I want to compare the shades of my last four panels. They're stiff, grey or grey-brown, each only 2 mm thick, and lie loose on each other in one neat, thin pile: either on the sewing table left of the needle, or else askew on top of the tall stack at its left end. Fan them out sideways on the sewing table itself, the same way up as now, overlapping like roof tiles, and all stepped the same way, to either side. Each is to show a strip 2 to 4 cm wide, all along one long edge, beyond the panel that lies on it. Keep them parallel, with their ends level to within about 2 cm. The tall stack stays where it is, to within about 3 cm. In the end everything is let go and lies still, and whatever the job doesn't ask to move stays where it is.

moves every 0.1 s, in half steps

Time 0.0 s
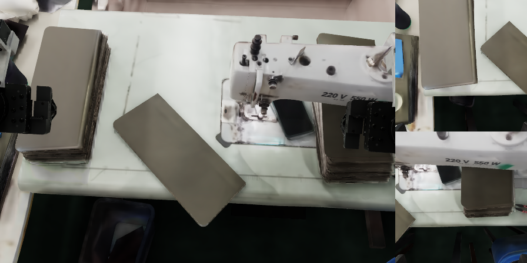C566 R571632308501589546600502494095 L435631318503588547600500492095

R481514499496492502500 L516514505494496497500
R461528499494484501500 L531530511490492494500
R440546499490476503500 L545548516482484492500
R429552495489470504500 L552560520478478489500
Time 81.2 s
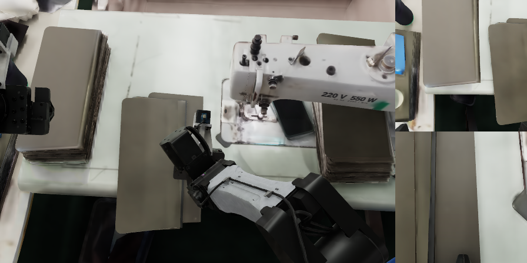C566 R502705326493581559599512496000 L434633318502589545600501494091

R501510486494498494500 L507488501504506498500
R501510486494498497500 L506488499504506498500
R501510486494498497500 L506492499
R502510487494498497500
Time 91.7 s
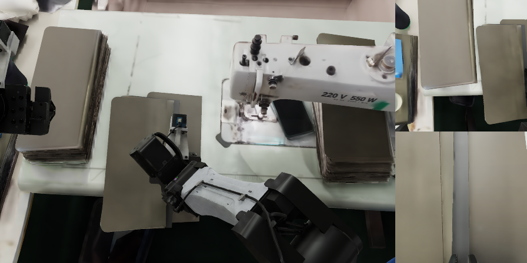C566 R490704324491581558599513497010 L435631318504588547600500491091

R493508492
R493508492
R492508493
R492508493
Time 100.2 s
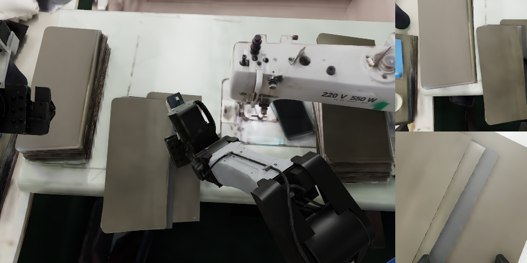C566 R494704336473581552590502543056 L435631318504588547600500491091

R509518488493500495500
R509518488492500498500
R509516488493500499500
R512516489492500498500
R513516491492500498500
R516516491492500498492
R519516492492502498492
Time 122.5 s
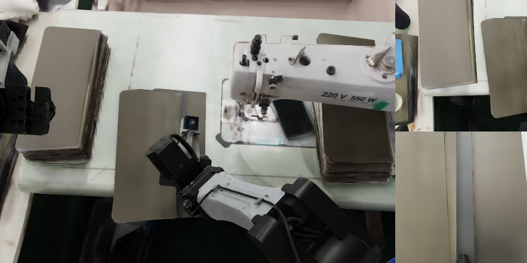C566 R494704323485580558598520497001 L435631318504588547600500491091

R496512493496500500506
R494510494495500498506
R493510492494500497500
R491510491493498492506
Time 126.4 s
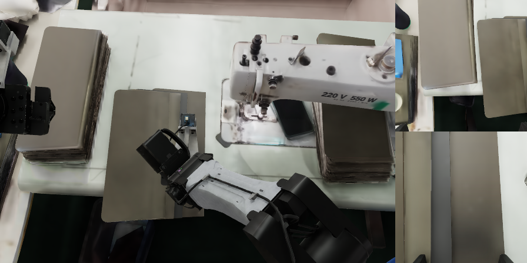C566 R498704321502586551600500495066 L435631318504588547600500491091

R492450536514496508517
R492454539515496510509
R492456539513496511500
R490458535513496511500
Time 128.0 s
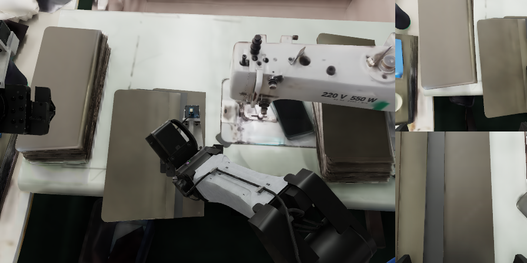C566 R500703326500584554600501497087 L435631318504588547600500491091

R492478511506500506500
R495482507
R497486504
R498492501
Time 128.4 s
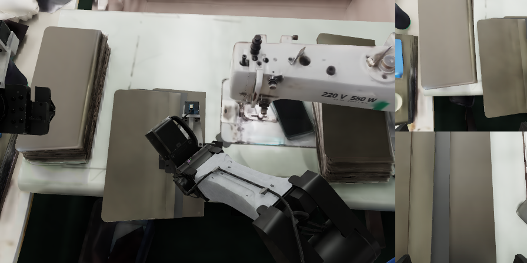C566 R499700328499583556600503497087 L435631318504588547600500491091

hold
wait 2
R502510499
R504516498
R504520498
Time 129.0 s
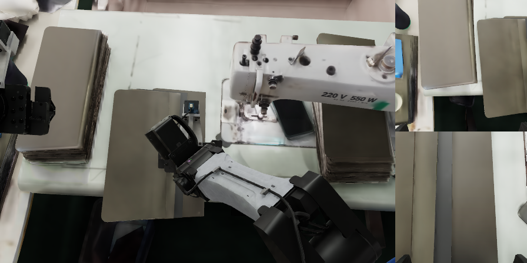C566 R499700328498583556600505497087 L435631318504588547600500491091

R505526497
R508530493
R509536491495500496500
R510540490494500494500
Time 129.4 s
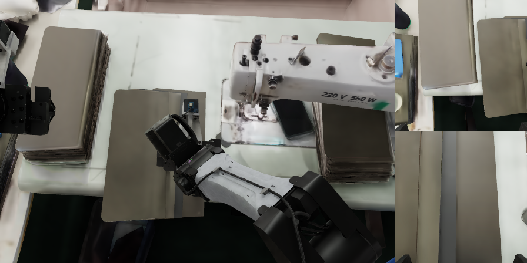C566 R498699329496581558600507498087 L435631318504588547600500491091

R512542489494500494500
R513546486493500492500
R513550486492500493500
R513552486491500491500
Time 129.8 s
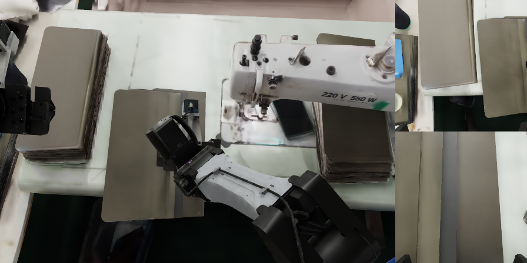C566 R498700329496581558600507498087 L435631318504588547600500491091

R513552486492500493500
R515552485492500493500
R515550485492500493500
R513546486492500493500
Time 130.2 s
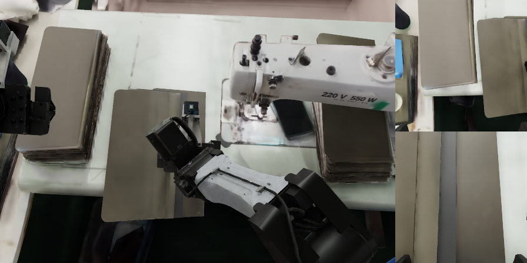C566 R498701329496581558600507498087 L435631318504588547600500491091

R514542488493500492500
R513540486493500492500
R515542485491500491500
R513536486492500493500
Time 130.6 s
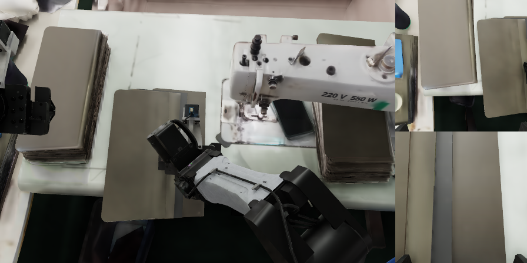C566 R498704329496582557600506498087 L435631318504588547600500491091

R510522492494500494500
R509516491495500496500
R509516491494500494500
R510516490494500494500
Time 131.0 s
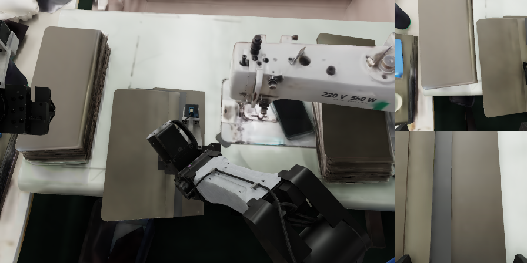C566 R498705329496582558600506498087 L435631318504588547600500491091

R510514490494500494500
R509516491494500494500
R510518492494500494500
R511518492494500494494
R511518492494500494494
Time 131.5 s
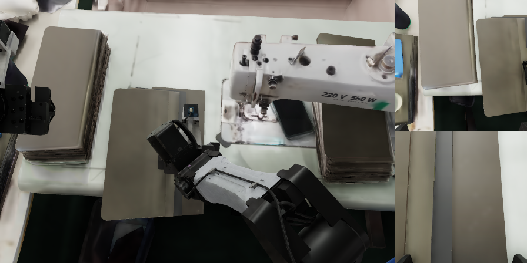C566 R498705330496581558600507498083 L435631318504588547600500491091

R512516489493500495493
R516516487493500495500
R518516488493500495493
R520516487493500495494
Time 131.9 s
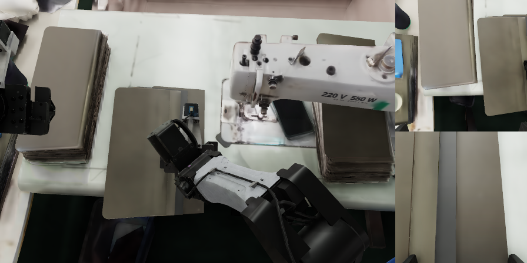C566 R498705330495580559600508497075 L435631318504588547600500491091

R522516486491500496491
R522516481491500496494
R523516480491498496492
R522516479489498497494
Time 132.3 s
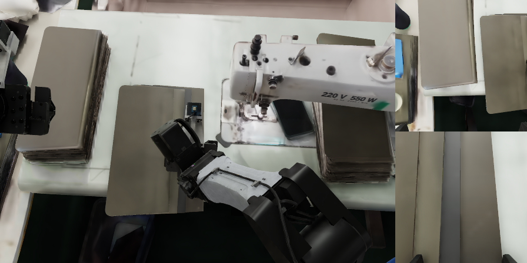C566 R499705331495580560600509497065 L435631318504588547600500491091

R522516477489498497494
R519516476488498495500
R517516477488498495500
R516516475488498495500
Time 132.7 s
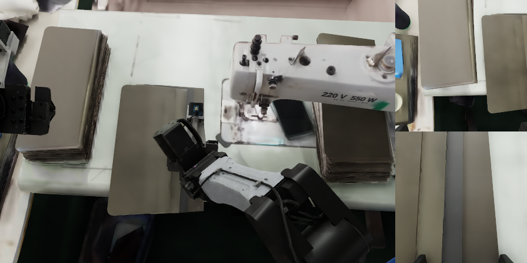C566 R500704331494579561600509497062 L435631318504588547600500491091

R516516475488498495500
R516516475488498495500
R516516475488498495500
R516516475488498495500
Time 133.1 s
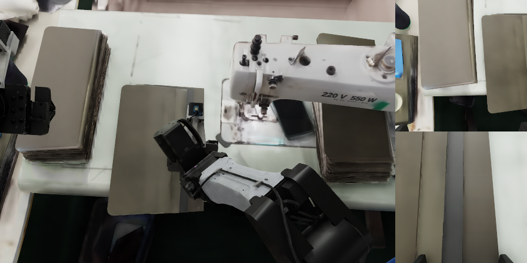C566 R500704331494579561600509497061 L435631318504588547600500491091

R516516475488498495500
R516516475485498494500
R516518475485500494500
R516516475485500494500
R516516475487500493500
R516516475485500494500
R516516475485500494500
R513512482486500496500
R509508488487500498500
R508504493487498498500
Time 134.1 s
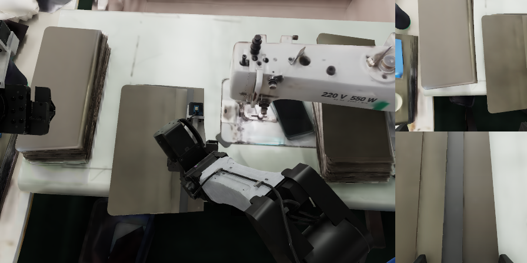C566 R500704331494580560600509498061 L435631318504588547600500491091

R506498499487500498500
R506492499490500499500
R506484499492500498500
R505474497495500498500
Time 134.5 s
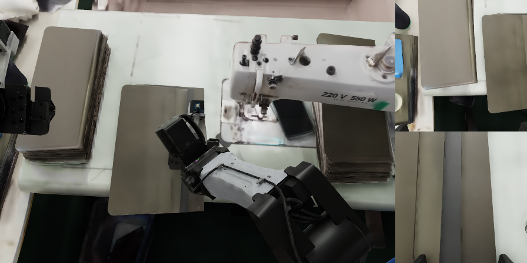C566 R500704331494582557600509497061 L435631318504588547600500491091

R504462500
R500450500
R496438502
R489434497502498504479
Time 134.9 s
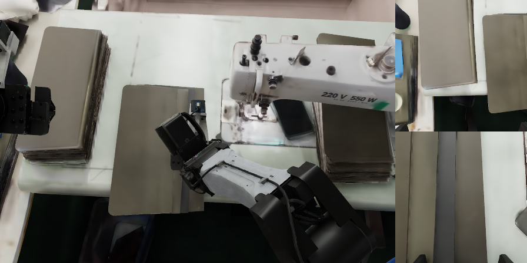C566 R502704330498585553600505497056 L435631318504588547600500491091

R482434496506500506479
R474436503509500509467
R472440511510500510478
R471446514513500511470
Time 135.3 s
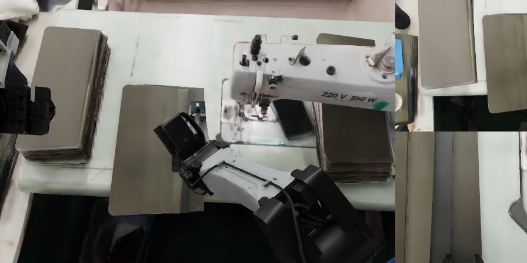C566 R503703328499586550600502497013 L435631318504588547600500491091

R473452517514502513481
R475460516514502513495
R473466517514502513500
R473466517514502513500
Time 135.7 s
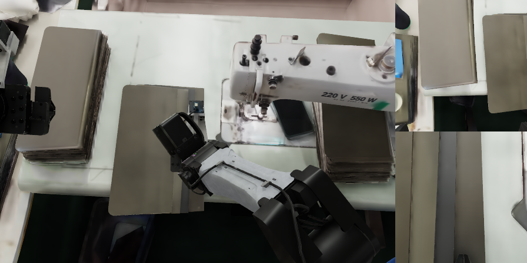C566 R502703328498586551600503498000 L435631318504588547600500491091

R476472515513502511500
R480480513510504510500
R482480512510504510500
R482480512509504509500
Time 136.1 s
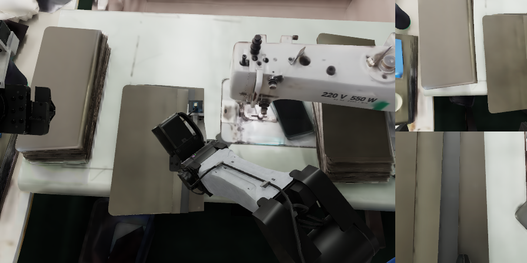C566 R501703328498585552600504498000 L435631318504588547600500491091

R482478512509502509500
R482478512509502509500
R482476512509502509500
R482476512509502509500
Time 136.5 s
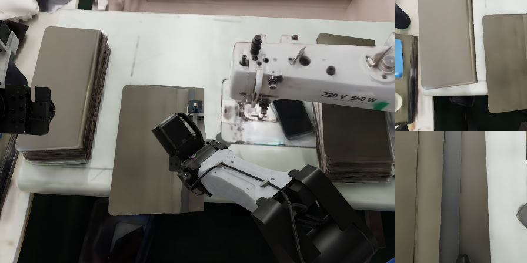C566 R501703329497585552600505498000 L435631318504588547600500491091

R485478510508502507500
R490480510508502507500
R494480510507502505500
R496482509506502503500
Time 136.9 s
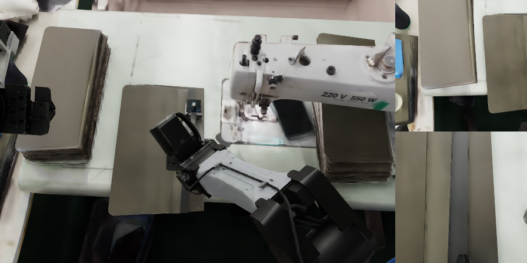C566 R499702329495584554600507497000 L435631318504588547600500491091

R498486505
R500486504
R499488503
R499490503
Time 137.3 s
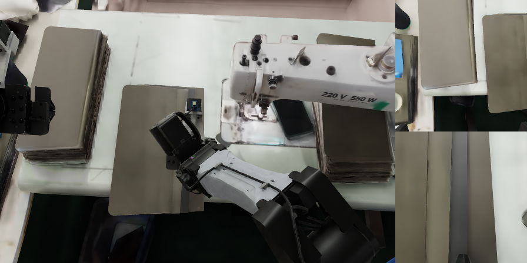C566 R499701330495583555600508497000 L435631318504588547600500491091

R498494501
hold
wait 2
R497506499
R496510500
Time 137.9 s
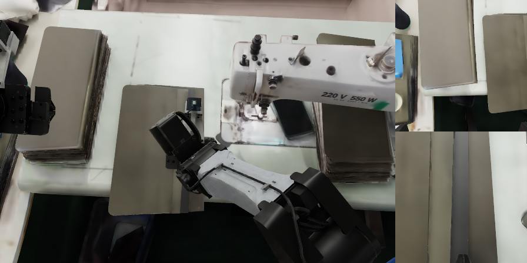C566 R499700330495583556600508497000 L435631318504588547600500491091

R496514500
R498520501
R500524500
R501528497
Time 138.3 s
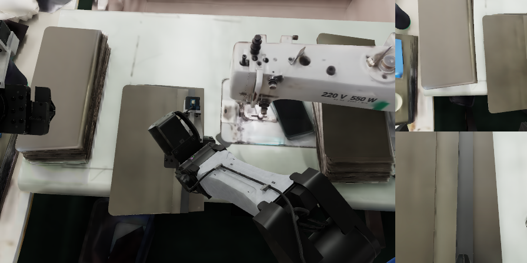C566 R498699331494581558600510497000 L435631318504588547600500491091

R504534495494500497500
R505538493494500497500
R507544492493500495500
R509546491493500495500
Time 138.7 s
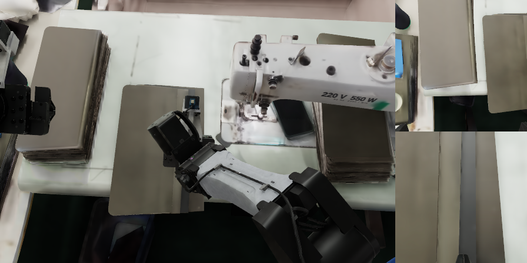C566 R497699331493581559599510498000 L435631318504588547600500491091

R509550488492500493500
R509550488492500493500
R509546491493500495500
R510542490493500495500
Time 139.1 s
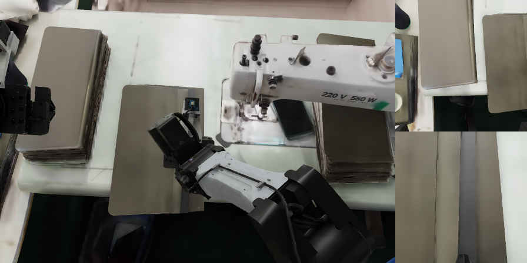C566 R497701331493581558599510498000 L435631318504588547600500491091

R509538488493500495500
R510536490493500495500
R510536490493500495500
R509536488492500493500
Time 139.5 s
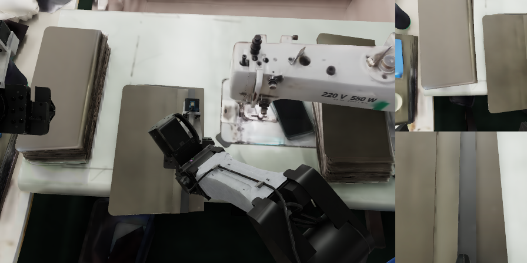C566 R497703331493581558599510497000 L435631318504588547600500491091

R509532488493500495500
R507522492494500497500
R505514493
R505514493
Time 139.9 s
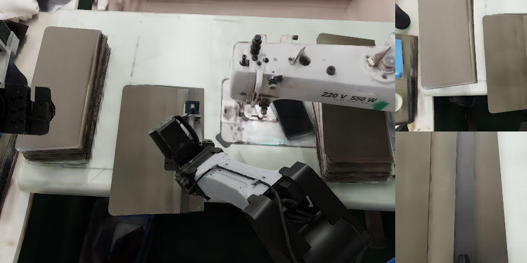C566 R498704331494582557600509497000 L435631318504588547600500491091

R505512493
R505512493
R505512493
R505512493
R503512494
R501512493496500497514
R496512493496500497506
R496512493495500496505
R495512491494500494500
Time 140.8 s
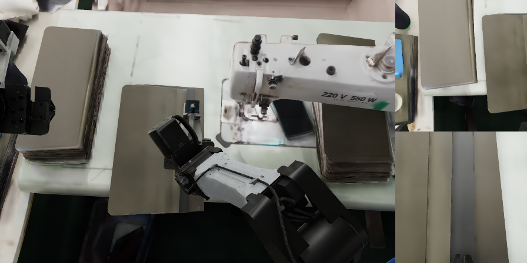C566 R498704332495581559600509496005 L435631318504588547600500491091

R492510489493498495506
R492512486493498495505
R492512486493498495507
R494510485493498495505
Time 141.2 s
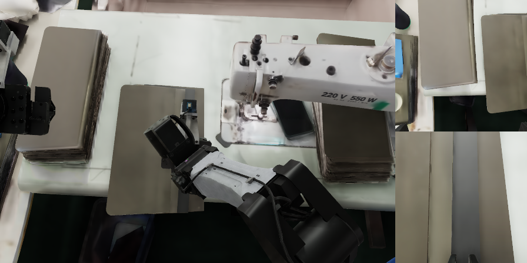C566 R496704332496580559600508496013 L435631318504588547600500491091

R495512487491498496500
R497512486492498498500
R497510486492496498500
R497512486492496498500
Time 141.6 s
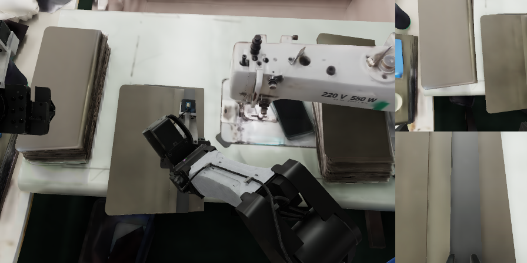C566 R496704332497581559600507496014 L435631318504588547600500491091

R497510486492496498500
R497512486492496498500
R497510486492496498500
R497510486492496498500
R497512486492496498500
R497512486492496498500
R497510486492498498500
R498510488495498498500
R498510488495498498500
